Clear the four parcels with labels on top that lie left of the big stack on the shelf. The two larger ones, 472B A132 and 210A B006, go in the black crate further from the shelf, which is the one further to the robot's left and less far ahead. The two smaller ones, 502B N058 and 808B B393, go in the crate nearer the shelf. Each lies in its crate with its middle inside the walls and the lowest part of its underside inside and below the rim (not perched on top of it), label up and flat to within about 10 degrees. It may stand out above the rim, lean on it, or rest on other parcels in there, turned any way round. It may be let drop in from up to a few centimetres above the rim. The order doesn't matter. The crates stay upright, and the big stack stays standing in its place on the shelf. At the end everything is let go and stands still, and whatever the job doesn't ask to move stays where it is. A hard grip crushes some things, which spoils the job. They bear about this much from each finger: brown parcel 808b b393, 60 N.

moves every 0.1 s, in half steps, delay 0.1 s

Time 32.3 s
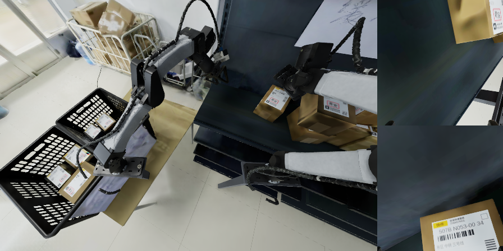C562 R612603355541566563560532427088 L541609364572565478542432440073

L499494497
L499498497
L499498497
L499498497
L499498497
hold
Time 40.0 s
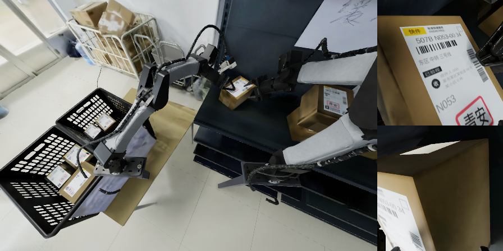C562 R573623361458577548533563429060 L556623370586547480512443418089

L499490502
L501486503
L501486503
R489502507 L502486501
R479502519 L501486503
R473496533504500501500 L507482492501504498500
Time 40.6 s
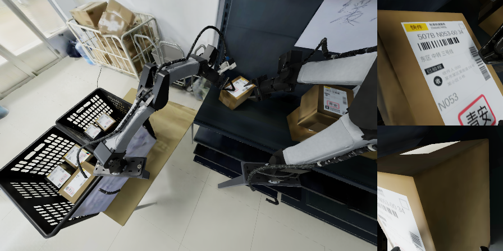C562 R572623361458577548534562430060 L556624370586547480512443419089

R472490550508500502500 L514476481499506496500
R478478558513502504500 L522470465498510493500
R481468561520500504500 L526474450494516492500
R483468553520500504500 L524472449496514492500
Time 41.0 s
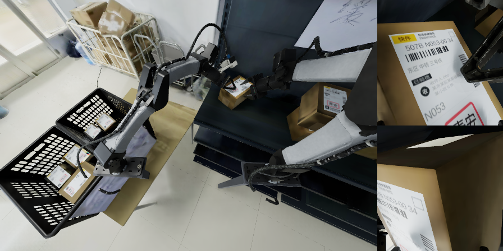C562 R569623364457576548534563430060 L557621370586546480511443418089

R483466555522498505500 L527466448497516491500
R483466541520496504500 L525466447497516491500
R483466526519494506500 L525466447495516490500
R483466526519494506500 L522480450494516492500
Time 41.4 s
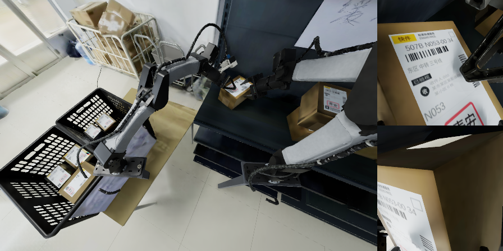C562 R569623364457577548534563430060 L557621370586546480511443418090

R483466526519494506500 L517494453492518493500
R480450536522496505500 L514476450492518493500
R476432543524496503500 L509460446492520491500
R474428542522496503500 L507456444494520492500
R473424540522496503500 L505452443494520492500
R466414535522496503500 L496440440494522492500
